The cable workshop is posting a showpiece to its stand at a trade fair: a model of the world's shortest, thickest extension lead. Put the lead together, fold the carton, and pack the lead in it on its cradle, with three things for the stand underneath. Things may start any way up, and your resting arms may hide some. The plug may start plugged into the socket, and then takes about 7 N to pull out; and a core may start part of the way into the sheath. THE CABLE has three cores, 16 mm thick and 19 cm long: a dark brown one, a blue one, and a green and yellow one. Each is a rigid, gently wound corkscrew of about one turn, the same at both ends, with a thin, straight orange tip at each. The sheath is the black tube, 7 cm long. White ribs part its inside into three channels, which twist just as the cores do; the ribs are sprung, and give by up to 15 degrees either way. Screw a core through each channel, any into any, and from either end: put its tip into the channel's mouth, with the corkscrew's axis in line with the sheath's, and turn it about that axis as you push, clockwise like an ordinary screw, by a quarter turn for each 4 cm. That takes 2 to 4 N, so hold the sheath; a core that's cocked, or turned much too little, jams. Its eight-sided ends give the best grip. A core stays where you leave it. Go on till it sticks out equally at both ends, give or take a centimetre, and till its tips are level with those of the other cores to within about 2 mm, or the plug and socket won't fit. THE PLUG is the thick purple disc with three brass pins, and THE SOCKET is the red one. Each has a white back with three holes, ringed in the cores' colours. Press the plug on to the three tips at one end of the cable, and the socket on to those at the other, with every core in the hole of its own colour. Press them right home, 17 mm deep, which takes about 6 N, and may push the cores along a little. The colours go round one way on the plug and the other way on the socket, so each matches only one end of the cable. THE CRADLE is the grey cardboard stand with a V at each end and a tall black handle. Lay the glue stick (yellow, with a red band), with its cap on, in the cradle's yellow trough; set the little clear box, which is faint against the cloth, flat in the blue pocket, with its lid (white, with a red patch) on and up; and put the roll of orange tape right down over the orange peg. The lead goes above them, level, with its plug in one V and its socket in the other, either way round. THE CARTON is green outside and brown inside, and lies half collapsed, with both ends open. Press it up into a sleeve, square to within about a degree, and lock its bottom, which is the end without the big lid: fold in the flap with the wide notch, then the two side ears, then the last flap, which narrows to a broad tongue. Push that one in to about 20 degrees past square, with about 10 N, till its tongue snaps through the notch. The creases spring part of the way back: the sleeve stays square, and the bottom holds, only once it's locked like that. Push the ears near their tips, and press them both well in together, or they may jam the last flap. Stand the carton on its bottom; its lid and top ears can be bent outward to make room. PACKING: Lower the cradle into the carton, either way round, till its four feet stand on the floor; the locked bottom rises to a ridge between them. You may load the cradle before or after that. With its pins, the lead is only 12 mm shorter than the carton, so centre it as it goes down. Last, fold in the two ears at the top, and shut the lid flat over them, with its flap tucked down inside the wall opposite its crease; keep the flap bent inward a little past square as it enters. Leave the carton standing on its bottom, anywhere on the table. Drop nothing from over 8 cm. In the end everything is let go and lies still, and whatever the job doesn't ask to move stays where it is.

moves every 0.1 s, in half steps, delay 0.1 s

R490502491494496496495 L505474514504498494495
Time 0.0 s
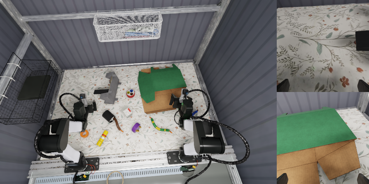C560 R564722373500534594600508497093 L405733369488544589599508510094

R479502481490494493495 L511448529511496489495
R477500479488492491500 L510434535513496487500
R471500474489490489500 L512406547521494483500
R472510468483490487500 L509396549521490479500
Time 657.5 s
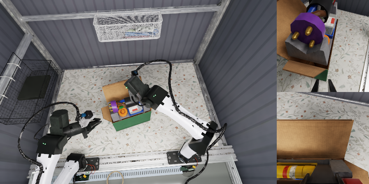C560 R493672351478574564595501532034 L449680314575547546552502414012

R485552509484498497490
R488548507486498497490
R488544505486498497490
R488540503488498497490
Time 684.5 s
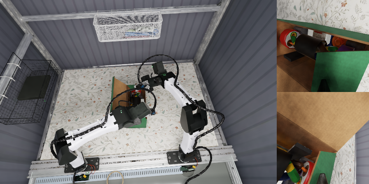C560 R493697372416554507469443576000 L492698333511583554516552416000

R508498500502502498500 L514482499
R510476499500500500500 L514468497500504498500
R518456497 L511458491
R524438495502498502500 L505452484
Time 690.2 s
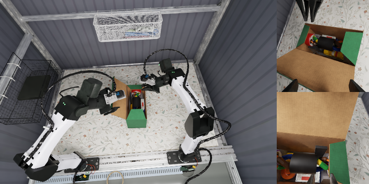C560 R503684362419558503497491600021 L468664334557571541530529409070

R514474471458534500500 L464468496505528452500
R514476471458534498500 L464470494505528452500
R516478471458534498500 L466476492505528452500
R516476469458534498500 L468480492505528450500
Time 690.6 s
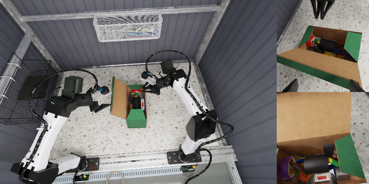C560 R504683359419559503512512598021 L458665338572559537532519407070

R516476469458534500500 L474504495503530448500
R514476469458534500500 L482524497501530446500
R511478477470526498500 L496516494502526456500
R511478477470524500500 L504526496502524456500
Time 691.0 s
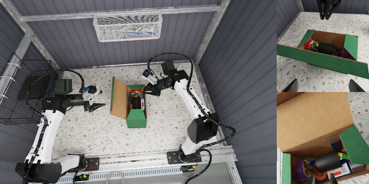C560 R505681355420560502526533591021 L452672340585545529529508405070

R513478477468526500500 L508530498506522454500
R511476479476522501500 L506522496506516462500
R513474477474524501500 L508522498504514466500
R513472475470526502500 L510516503508514466500
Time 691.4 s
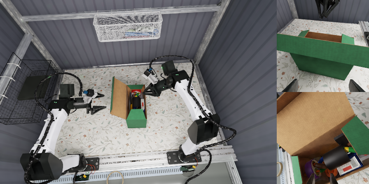C560 R505680353420560501535546582021 L452679341592532524524503403070

R514472471464528502500 L520518497504514468500
R514472469462530502500 L526516495501514472500
R514472469460530504500 L534504500503510478500
R512470467458530506500 L538498502505506482500
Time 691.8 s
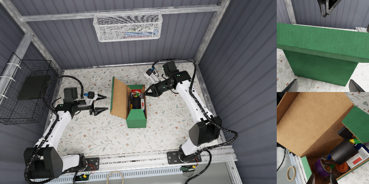C560 R506679350421561500546560565021 L455686341595522521521500402070

R512470467458532506500 L552476505507508486500
R510470466456530506500 L562450509511510491500
R510468464458530506500 L570436510508510498500
R510468466458530508500 L568438510502510504500
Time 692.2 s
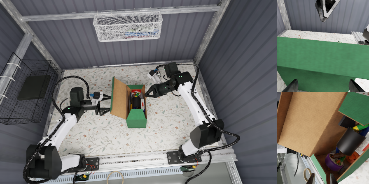C560 R508677346421561498555572543021 L465684341597517515515501401070

R510468466458530508500 L568446510500510508500
R508468466458530508500 L570462506497510512500
R508470468460528506500 L572486502493510516500
R508472470464526506500 L574500500493512520500
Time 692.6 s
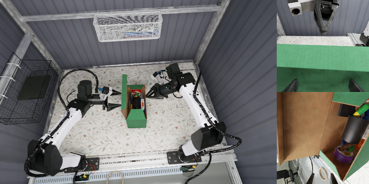C560 R508675343420560497559579518021 L478677342597522507507502400070

R505474474472520507500 L572512502495508520500
R505474476480516507500 L570520502497506520500
R503476482490510505500 L566530503499502518500
R503478486496506506500 L566532507501498516500
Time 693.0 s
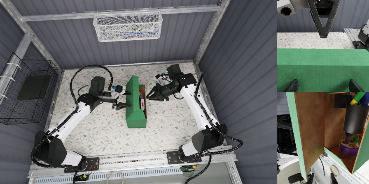C560 R509674341420560496560580501021 L490680342595531501501500400070

R503478488500502506500 L524524499504498506500
R503480488502500506500 L484510493504500496500
R501480490504500506500 L444508491505502484500
R501478490506500506500 L421512488503502478500
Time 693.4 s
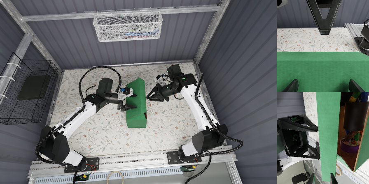C560 R509674341420560496560580498021 L492687343594534502502500400070

R501478490506500506500 L427500484507504474500
R501480490506500506500 L431488482512508469500
R500480492506500506500 L435482479516512465500
R500478492508500506500 L441482479514512467500
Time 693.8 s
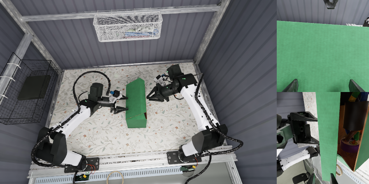C560 R509674341420560496560580497021 L479694343597525504505497400070

R500478492508498506500 L461500482509512474500
R500478492508498506500 L485508483509512478500
R500478492508498506500 L495520486507512484500
R500478492508498506500 L501528490503508490500
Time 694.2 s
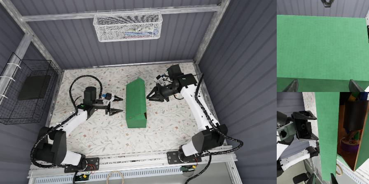C560 R509674341420560496560580497021 L475698342599516503503499400070

R500478492508498506500 L504524496502504494500
R500478492508498506500 L506516494504502494500
R500480492508500504500 L508512494504502496500
R500484494506500502500 L506508496
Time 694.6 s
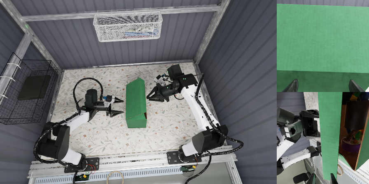C560 R509673340419559496559581498021 L475702342599515503503499400070

R500492498 L506508496
L506512498
L504514496
L502512496
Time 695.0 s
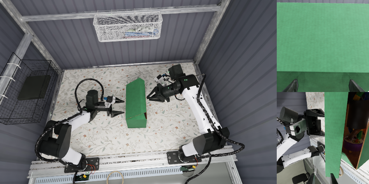C560 R509672339419558497558581500021 L476703342599514503503500400070

L500506496
R498502508504498500500 L498496496
R497504512506498498500 L498492494500502498500
R495502512 L498492494
